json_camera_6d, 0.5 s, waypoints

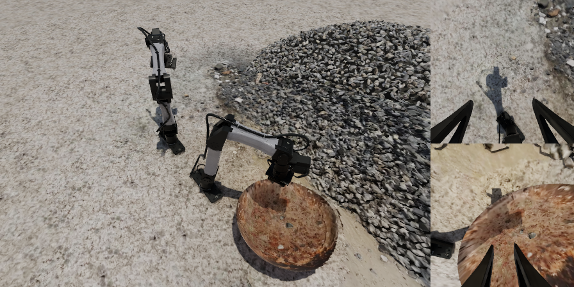R 273 174 1095, 10 59 80, 83 40 -40, 30. L -280 -424 1407, 3 23 97, 100 5 -4, 92. Camera 1087, 0 -66 -75
{"right": {"position": [0.273, 0.174, 1.095], "rotation": [0.551, -0.706, 0.446, 0.828, 0.396, -0.397], "gripper": 0.030}, "left": {"position": [-0.280, -0.424, 1.407], "rotation": [0.055, -0.973, 0.226, 0.998, 0.048, -0.038], "gripper": 0.092}}

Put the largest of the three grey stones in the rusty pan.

{"right": {"position": [0.206, 0.067, 1.175], "rotation": [0.122, -0.798, 0.590, 0.990, 0.057, -0.129], "gripper": 0.030}, "left": {"position": [-0.280, -0.423, 1.407], "rotation": [0.055, -0.972, 0.226, 0.998, 0.048, -0.038], "gripper": 0.092}}
